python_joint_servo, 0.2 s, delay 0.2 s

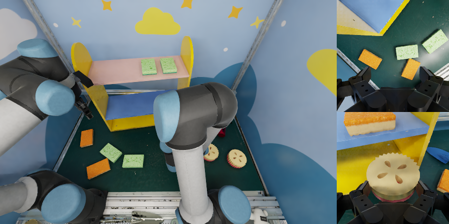R joints -160 -57 144 -227 -113 18, 446 -96 75, 80 -11 -59, -14 -99 0, 80. L joints -203 -117 114 -88 -90 17, 330 311 328, 2 0 -100, -64 -77 -1, 85. Camera -49 -58 800, 63 -1 -78, 0 -100 2
right.servo_j([-2.787, -0.999, 2.516, -3.964, -1.965, 0.307])
right.gripper.move(0.080)
left.servo_j([-3.546, -2.045, 1.998, -1.539, -1.566, 0.292])
left.gripper.move(0.085)

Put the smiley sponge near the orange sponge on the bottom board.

right.servo_j([-2.948, -0.901, 2.420, -4.034, -1.594, 0.016])
right.gripper.move(0.041)
